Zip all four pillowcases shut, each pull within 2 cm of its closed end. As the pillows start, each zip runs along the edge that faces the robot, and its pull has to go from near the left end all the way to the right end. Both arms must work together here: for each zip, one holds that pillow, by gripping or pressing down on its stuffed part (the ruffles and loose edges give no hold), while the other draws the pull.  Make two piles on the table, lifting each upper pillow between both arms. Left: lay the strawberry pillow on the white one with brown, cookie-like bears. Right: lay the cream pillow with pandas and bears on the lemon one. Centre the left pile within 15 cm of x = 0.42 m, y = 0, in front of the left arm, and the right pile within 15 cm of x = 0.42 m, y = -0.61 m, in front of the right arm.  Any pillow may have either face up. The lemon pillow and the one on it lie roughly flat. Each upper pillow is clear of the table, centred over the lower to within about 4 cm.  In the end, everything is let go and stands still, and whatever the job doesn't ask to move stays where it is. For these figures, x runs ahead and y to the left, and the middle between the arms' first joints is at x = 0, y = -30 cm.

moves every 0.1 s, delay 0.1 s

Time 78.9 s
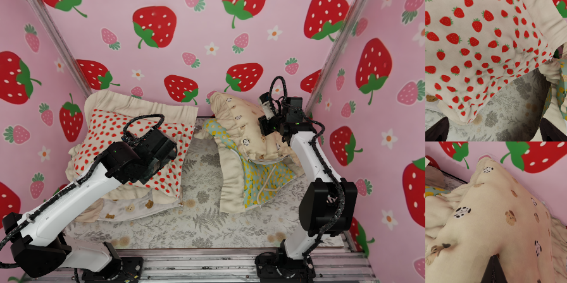C551 R547653405463555575587493548000 L454650352493576564570458558095

R520504512499509503500 L539467519519489480500
R517501510500507502500 L531467520519488480500
R517501510500507502500 L530468521518488479500
R517501510500508502500 L535466520518488478500
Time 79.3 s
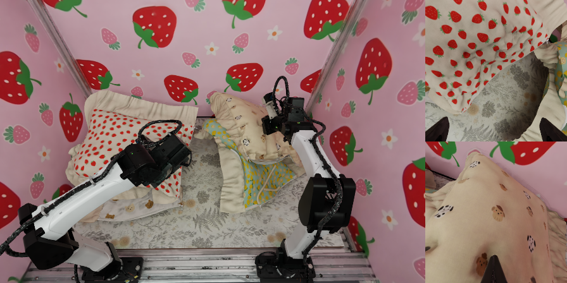C551 R551656407466557575590497543000 L463652350496578563574460554095

R520503512500509502500 L545468519517490478500
R517502510500507501500 L538468520516489478500
R513502507500506501500 L536470520515489478500
R509501506501505501500 L540469519515489477500
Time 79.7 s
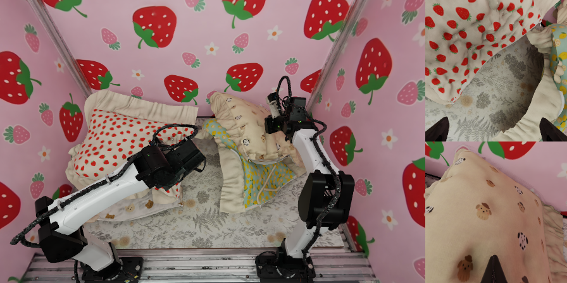C551 R555658410470558576593500537000 L474654348499579562576460551095

R508501506501504501500 L549471518514491476500
R508501505501503500500 L542471518514490477500
R505503504 L541472519513490476500
R502502502 L545470519512490475500
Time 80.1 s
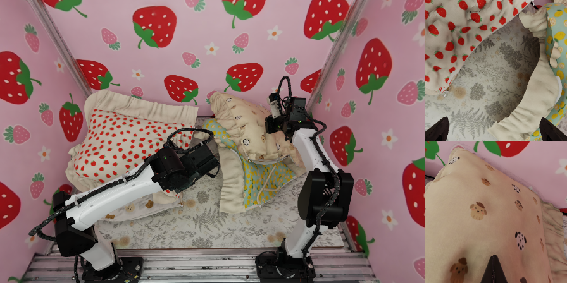C551 R556659410471558576594501535000 L483657345503580560579462548095

R499503501502501500500 L553471518512492475500
R498504501 L546471519512490476500
R497507499501500500500 L545477520511490476500
R496509498 L546479522511490475500
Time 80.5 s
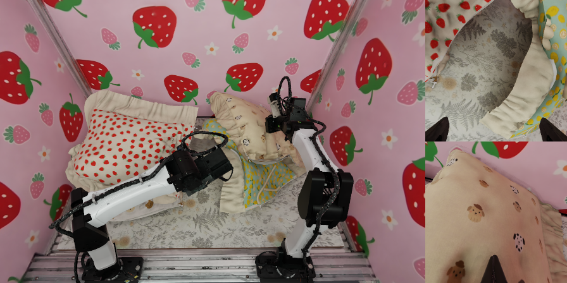C551 R557659411471557577594501534000 L494660343507582557581462544095

R494510497500499499500 L552482523511491475500
R492510497 L555488525511491474500
R491508497501498499500 L557490526511491474500
R491509497 L556491528511491474500
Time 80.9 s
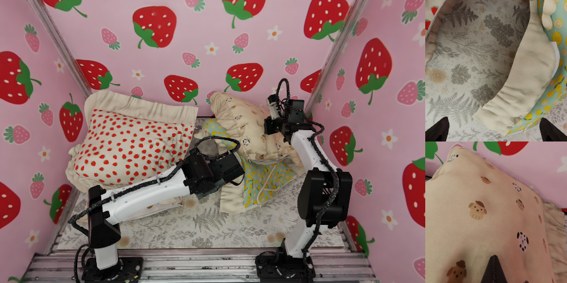C551 R555661411471558576594502535000 L503667342509584554583464542095

R493506497 L546482529512489474500
R493506497501498499500 L548482530512490474500
R491508495 L551482530512490474500
R490510494 L555486530512491474500
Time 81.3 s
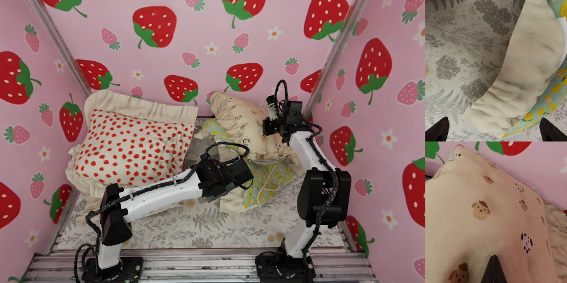C551 R554662411470556577594501535000 L512675343513585551584463540095

R490511493 L549484529511490475500
R489512492498497499500 L545481529511490475500
R488513491497497500500 L543474530512489475500
R488514490497497500500 L543472530512489475500
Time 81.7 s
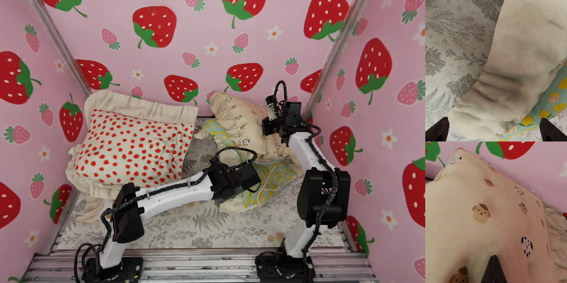C551 R554662412470555578593500536000 L518683343515586549585464539095

R488515490496497500500 L541473530512489475500
R488516489496497500500 L537473529512489476500
R489516489495497500500 L534471529512488476500
R489517489495497500500 L533469529512488477500
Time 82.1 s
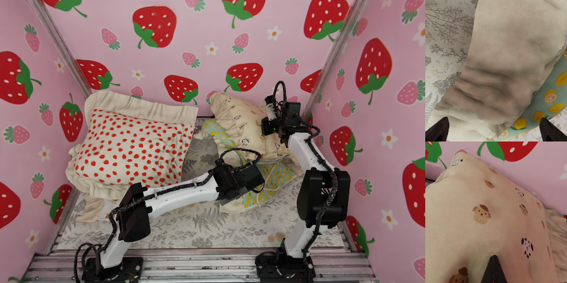C551 R553662412470553579593499536000 L523686344517586548585463537095

R489517488495497500500 L533469529512488477500
R489518488495497500500 L534468529512488477500
R489518488494497500500 L533469529512488477500
R489518488494497500500 L531467529512487477500
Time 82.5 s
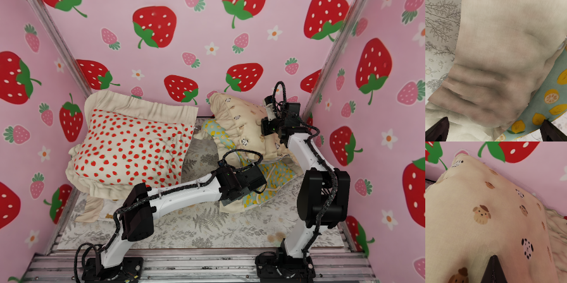C551 R553662412470553579593499536000 L525688344518586547585463536095

R489518488494497500500 L529466529512487477500
R488518488494497500500 L528466529512487477500
R488518488493496500500 L528466529512486477500
R489518488493496500500 L528466529512486477500
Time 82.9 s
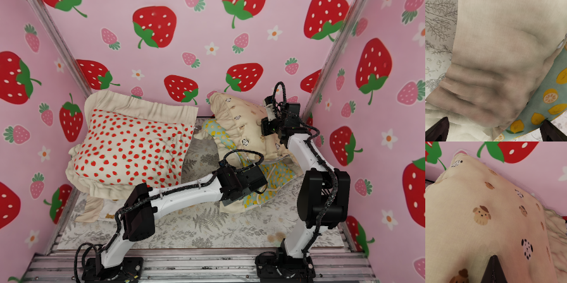C551 R553662412471552580593498536000 L526688344518586547586463536095

R489518489493496500500 L528466529512486477500
R493518490493497501500 L524467527511487478500
R497519490492498501500 L520472523510488481500
R499519490492499500500 L516478518508491485500
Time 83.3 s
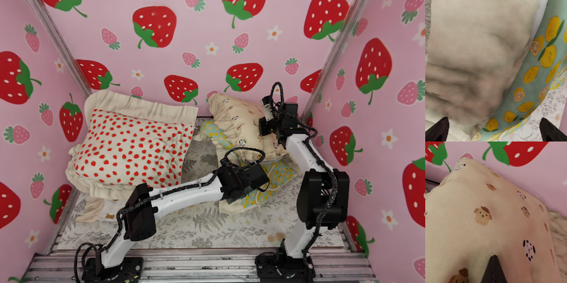C551 R550661412469551580593497538000 L530685346523583551581455537095

R499519490492499500500 L513481514506493487500
R499519490492499500500 L510485510504496490500
R499519490492499500500 L507489507502498493500
R499519490492499500500 L504493504501499496500
